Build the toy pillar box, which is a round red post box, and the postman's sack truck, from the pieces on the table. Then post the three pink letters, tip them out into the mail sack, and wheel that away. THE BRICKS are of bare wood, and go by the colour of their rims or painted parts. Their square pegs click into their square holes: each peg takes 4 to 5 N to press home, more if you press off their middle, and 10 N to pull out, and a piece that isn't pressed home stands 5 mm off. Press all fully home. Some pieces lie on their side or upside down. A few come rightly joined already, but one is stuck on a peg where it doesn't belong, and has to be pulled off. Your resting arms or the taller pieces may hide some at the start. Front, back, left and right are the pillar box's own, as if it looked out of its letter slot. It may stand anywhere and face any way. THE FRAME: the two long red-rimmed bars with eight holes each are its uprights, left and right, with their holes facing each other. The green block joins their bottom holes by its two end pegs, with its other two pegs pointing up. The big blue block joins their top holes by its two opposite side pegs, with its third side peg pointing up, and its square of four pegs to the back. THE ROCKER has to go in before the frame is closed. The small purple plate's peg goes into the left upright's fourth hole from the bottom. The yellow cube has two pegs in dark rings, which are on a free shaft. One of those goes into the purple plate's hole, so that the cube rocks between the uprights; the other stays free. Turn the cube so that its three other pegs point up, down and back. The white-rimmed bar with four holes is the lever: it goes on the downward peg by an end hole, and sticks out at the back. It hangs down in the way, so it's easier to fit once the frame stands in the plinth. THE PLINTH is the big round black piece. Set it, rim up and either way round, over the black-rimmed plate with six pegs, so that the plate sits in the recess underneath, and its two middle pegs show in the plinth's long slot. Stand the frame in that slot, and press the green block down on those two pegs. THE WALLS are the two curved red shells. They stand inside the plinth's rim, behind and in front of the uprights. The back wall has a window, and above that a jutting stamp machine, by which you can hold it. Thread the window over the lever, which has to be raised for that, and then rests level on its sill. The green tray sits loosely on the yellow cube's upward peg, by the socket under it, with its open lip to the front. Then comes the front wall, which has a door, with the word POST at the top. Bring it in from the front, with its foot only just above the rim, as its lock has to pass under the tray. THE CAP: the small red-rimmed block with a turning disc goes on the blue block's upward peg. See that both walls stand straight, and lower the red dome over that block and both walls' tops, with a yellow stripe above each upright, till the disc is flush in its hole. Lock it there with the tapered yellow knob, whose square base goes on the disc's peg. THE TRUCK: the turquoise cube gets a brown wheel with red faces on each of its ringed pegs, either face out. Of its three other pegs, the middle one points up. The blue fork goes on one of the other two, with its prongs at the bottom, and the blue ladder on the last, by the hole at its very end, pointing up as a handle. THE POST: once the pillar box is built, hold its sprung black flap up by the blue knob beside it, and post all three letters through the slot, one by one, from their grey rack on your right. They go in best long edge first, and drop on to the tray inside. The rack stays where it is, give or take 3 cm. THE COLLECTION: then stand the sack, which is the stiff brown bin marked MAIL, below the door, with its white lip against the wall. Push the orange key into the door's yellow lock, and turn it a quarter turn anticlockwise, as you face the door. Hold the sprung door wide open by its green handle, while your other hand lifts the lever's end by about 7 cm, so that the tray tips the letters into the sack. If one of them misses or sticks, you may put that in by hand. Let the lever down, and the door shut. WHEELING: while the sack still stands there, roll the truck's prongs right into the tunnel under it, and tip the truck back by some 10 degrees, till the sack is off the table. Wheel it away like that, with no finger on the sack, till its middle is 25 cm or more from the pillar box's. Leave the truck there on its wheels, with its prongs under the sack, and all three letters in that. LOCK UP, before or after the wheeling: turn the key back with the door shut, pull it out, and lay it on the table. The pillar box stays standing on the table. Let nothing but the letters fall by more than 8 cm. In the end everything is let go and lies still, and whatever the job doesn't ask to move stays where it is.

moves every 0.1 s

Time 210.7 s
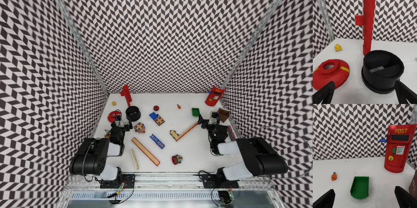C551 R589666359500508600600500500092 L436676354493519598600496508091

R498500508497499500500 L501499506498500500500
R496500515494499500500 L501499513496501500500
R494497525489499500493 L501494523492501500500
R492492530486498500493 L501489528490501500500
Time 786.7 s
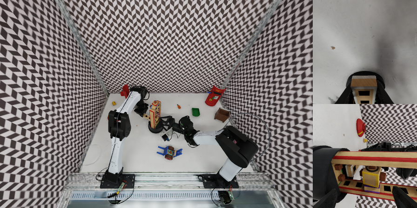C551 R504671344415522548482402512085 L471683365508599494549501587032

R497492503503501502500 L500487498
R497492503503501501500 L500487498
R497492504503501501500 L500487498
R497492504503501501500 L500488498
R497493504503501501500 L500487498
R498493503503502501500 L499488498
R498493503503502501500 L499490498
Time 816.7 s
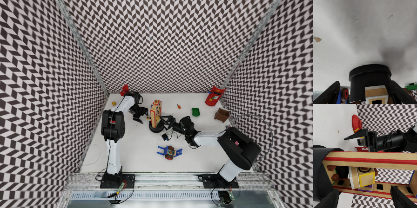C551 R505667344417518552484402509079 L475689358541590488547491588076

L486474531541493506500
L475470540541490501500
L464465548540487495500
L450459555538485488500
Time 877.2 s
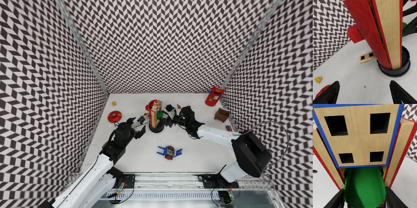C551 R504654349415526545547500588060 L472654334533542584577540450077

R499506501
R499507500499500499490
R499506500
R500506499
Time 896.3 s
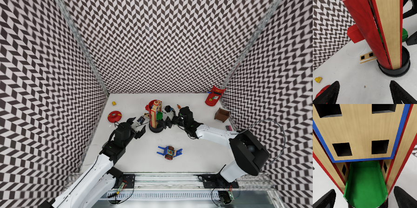C551 R503658348415530544547502588090 L472654334533542584577540450077

R499489501503500502500
R499489501503500502500
R500490502503500502500
R500490502503500502500
R500489502503500502500
R500490502503500502500
R500490502503500502500
R500490502503500502500
R499489502503501502500
R499490502503501502500
R500490503503501502500
R500490503503501502500
R500490503503501502500
R500490503503501502500
R500490503503501502500
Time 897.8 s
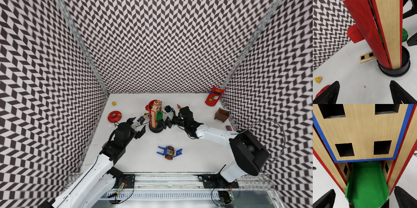C551 R503657348415529543546502589090 L472654334533542584577540450077

R500490503503501502500
R500491502502501502500
R500493502
R501495502
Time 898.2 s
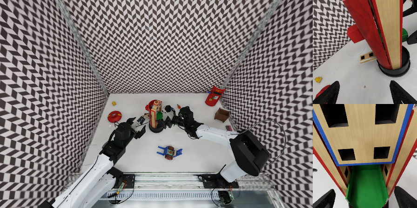C551 R502656348414528544546502589090 L472654334533542584577540450077

R501496502
R501496502
R500496502
R500496501
R500496501
R501496502
R501496502
R500497502
R500497501
R500497501
R504498501
R508499500500501500500
R511499498
R513500495
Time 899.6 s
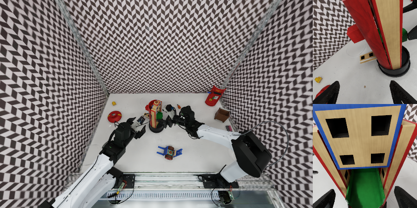C551 R504653349415526545547501588090 L472654334533542584577540450077

R515505491498500498500
R516508489497500497500
R519509487496500497500
R521510487495500497500
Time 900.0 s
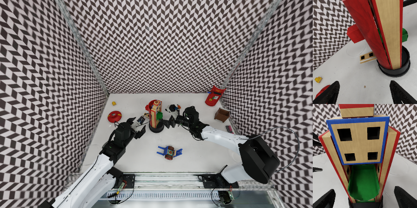C551 R509651347415525546548500588090 L472654334533542584577540450077

R525513489496501496500
R528514492497502494500
R529519504500506492500
R529522515503508490500
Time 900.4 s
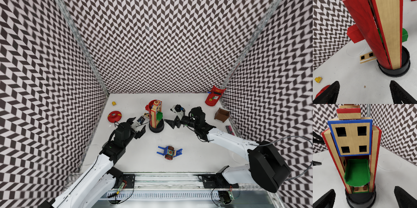C551 R517650347418525551551497586090 L472654334533542584577540450077

R530528527506512488496
R534532535508516485500
R541538543510520482489
R549540549512523479492
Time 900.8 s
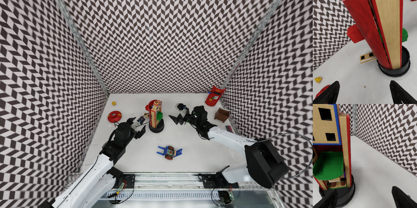C551 R525653356427528563561484578083 L472654334533542584577540450077

R557539550513524477488
R562536549513525476492
R565534544512525474487
R568533540511526473491
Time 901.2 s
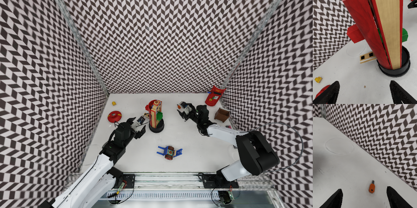C551 R543661372451530582571460558068 L472654334533542584577540450077

R571532535510526472487
R574531531508526472492
R576530525506526471494
R577529521504526471500
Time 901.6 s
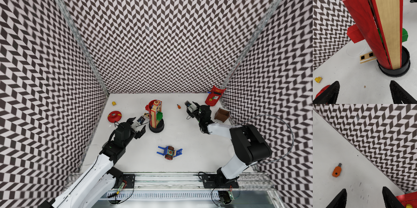C551 R567669384485530594568434532055 L472654334533542584577540450077

R570522517504525470500
R564515516505524470500
R555505516505523469500
R550496517506523469500
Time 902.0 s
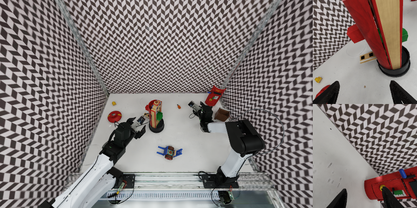C551 R585673389515525596551415514054 L472654334533542584577540450077

R546492514505523470500
R544494509504523471500
R541499504501523474500
R539502501500522477500
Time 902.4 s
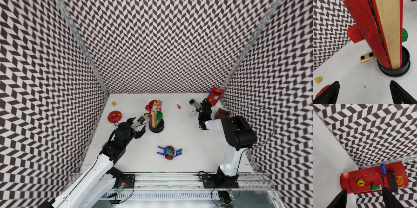C551 R596669393538512592528404501054 L472654334533542584577540450077

R534502499499520481500
R530503497498518484500
R526504496498516487500
R523507496497514489500
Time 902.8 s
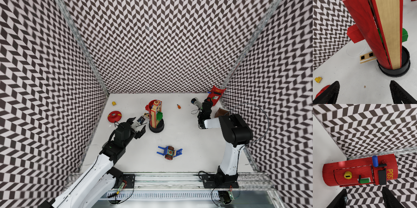C551 R603667394552504585513401497054 L472654334533542584577540450077

R520510496496513490500
R518511496496512492500
R515512496496511493500
R514512495496510494500
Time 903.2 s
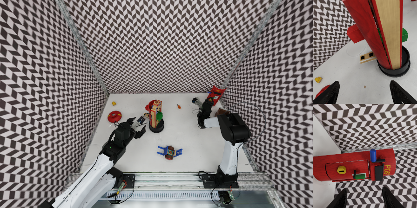C551 R607666394560501580505400497054 L472654334533542584577540450077

R514512498497507496500
R514513501497506497500
R513513504497504498500
R510514505497503499500
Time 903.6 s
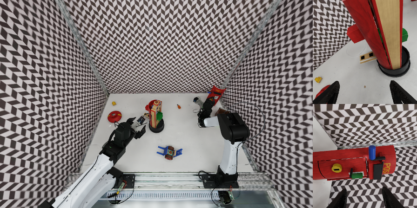C551 R611666394563499578502400497054 L472654334533542584577540450077

R508515504496502499500
R507516505496502499500
R506518504496501499500
R505519504495501499500
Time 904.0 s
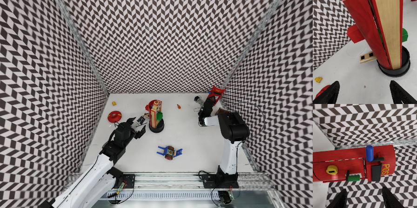C551 R612665396564498577501400496054 L472654334533542584577540450077

R504520502495501500500
R503518502495501500500
R502518501495501500500
R502520501495501500500
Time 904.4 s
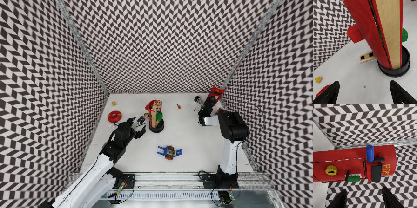C551 R613665396564498576501400496054 L472654334533542584577540450077

R502520501495500500500
R502520501495500500500
R502519501495501500500
R502520500495501500500
R501520501495500500500
R501520501495500500500
R501520500495500500500
R501520500495501500500
R502520500495501500500
R502520500495500500500
R501520501495500500500
R501520500495500500500
R501520500495501500500
R501520500495501500500
R501520500495500500500
R501520501495500500500
R501520501495500500500
R502520500495501500500
R501520500495501500500
R501520500495501500500
R501520501495500500500
R501511501497500500500
R501503502499500500500
R502506503
R504510504498501500500
R506517506496501500500
R508523508494501499500
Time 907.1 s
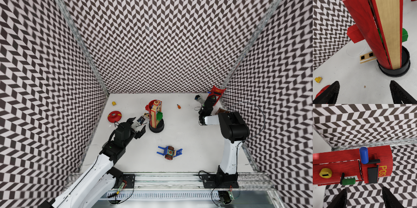C551 R614662397565496576501400493054 L472654334533542584577540450077

R506527507493501499500
R506529507492501499500
R506527507493500499500
R506523507494500500500
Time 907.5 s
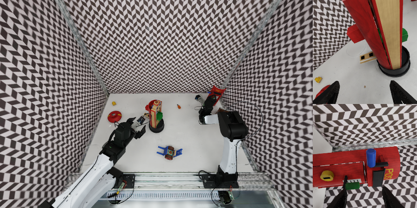C551 R615665399566497575501400495054 L472654334533542584577540450077

R507521507494500500500
R506521507494500500500
R505521507494500500500
R505523507494500500500
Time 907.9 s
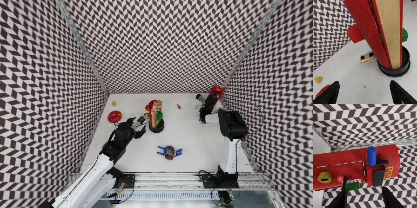C551 R617664401566496575500400495054 L472654334533542584577540450077

R505523506494500500500
R504523505494500500500
R503523503494500500500
R502522502494500500500
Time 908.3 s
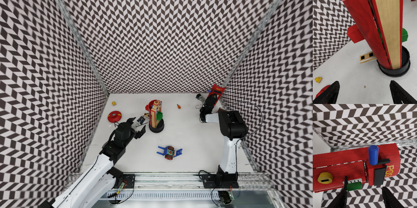C551 R618665402566497575500400495054 L472654334533542584577540450077

R502522502494500500500
R502522502494500500500
R502521501494500500500
R502522501495500500500
R502522501495500500500
R502522501495500500500
R502521501495500500500
R502521501495500500500
R502521501495500500500
R501521501495500500500
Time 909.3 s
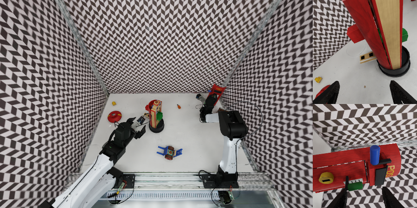C551 R618665403565497576500400496054 L472654334533542584577540450077

R501521501495500500500
R501518500495500500500
R501513500496500500500
R501512500497500500500
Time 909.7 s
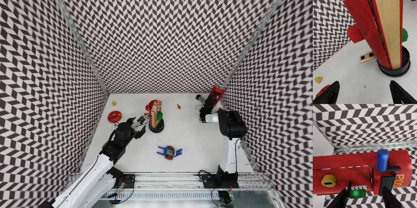C551 R618667403565498576500400498054 L472654334533542584577540450077

R502512500497500500500
R501512500497500500500
R501512500497500500500
R501512500497500500500
R501512500497500500500
R501512500497500500500
R501511500
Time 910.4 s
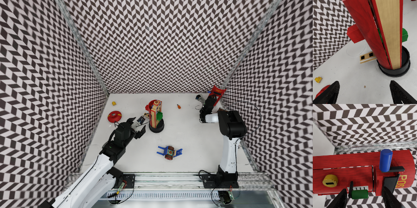C551 R618668403565499576500400499054 L472654334533542584577540450077

R500508500
R500505499
R500503499
R500503499499500500460
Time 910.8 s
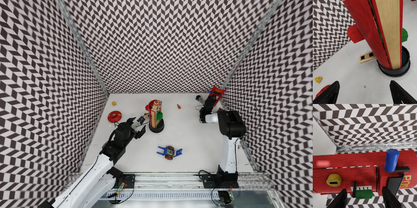C551 R618669403565500576500400499054 L472654334533542584577540450077

R500503499499501500460
R500503499499501500465
R500501499500500500474
R499501500500500500474
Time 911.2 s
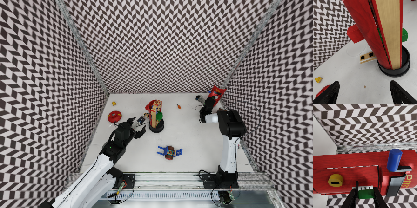C551 R618670403565500576500400500027 L472654334533542584577540450077

R499501500500500500474
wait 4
R500496500
R500492500
R500487501
R500482500
R497477499
R494472496
R489473489
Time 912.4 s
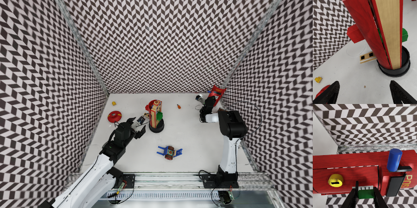C551 R618669403565503576500400503027 L472654334533542584577540450077

R485474482502499500490
R476472477504496500490
R471469476505493500490
R464460479506487501490
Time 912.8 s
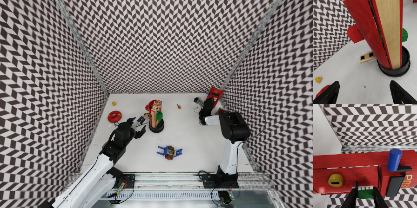C551 R612669396561506579500400507027 L472654334533542584577540450077

R458453483507482501490
R449447483508476502490
R441447480507471502490
R434453472506467501490
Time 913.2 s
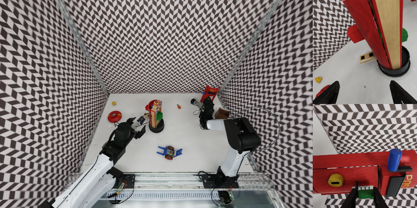C551 R597658390542504590500400504027 L472654334533542584577540450077

R430457466505464501490
R429463458504463501490
R430467453503462501490
R432473446503462501490
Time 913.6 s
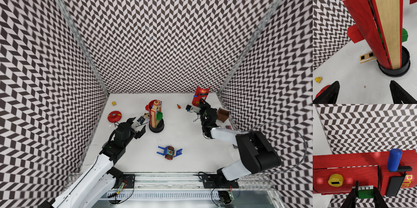C551 R577649377508503600500400503027 L472654334533542584577540450077

R434478442503462501490
R437486437502462501490
R440490433502462501490
R445495429502462501490 L499502500500503500500
